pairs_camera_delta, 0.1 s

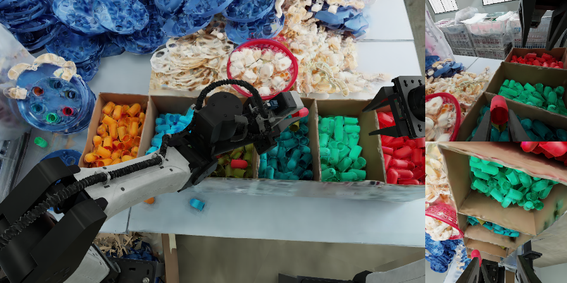R 302 -39 562, -38 23 89, 18 97 -17, 42. L 159 -53 598, 90 -29 32, 36 90 -22, 18. Camera 777, -4 -37 -93

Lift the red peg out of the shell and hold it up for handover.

R: position x=-31 y=-32 z=-32 rotation rx=+9.0 ry=-5.2 rz=+0.5 grip=+1 | L: position x=+25 y=-9 z=-30 rotation rx=+3.1 ry=+6.1 rz=+0.2 grip=-3
